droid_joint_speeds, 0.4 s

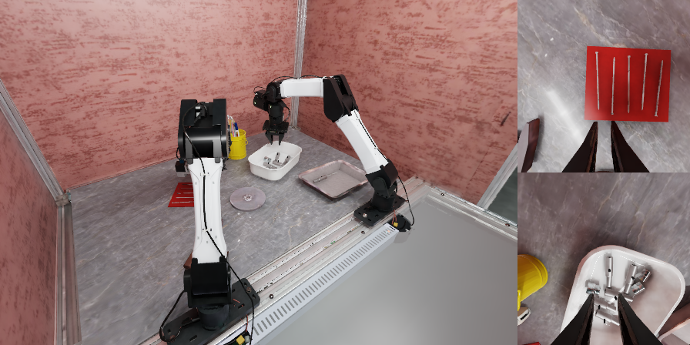R joints 11 135 124 -73 10 61, 477 -230 92, 14 -15 -98, -76 -66 0, 34. L joints -30 123 91 -56 -25 -90, 390 158 43, 23 36 -91, 86 -51 2, 20. Camera -270 375 561, 69 -47 -55, -57 -82 0

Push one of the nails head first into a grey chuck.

[0.00, -0.02, -0.03, 0.04, 0.01, 0.01, 0.65, -0.01, 0.01, 0.01, -0.01, -0.02, 0.00, 0.80]
